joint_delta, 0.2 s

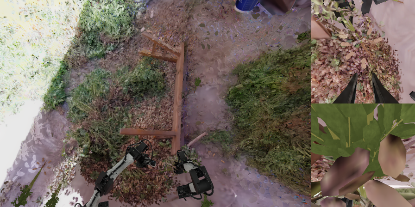R joints 7 91 21 -16 -25 100, 173 -266 81, 1 42 -91, -100 3 0, 30. L joints -51 135 115 -66 32 65, 224 -65 193, -39 -38 -84, -85 50 17, 32. Camera 70 -101 1520, 44 -8 -89, -18 -98 0

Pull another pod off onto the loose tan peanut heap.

R500500500500500500470 L487510474547496481499
